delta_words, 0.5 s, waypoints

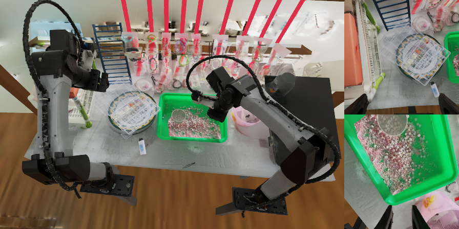R 180 704 396, -11 97 20, 45 -13 89, 27. L -264 569 437, 4 89 46, 99 2 -12, 93. Camera 871, 2 87 48, 100 -2 0

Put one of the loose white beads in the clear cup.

R left 55 down 44 away 6 tipnear 3 ccw 22 tipright 5 close 1
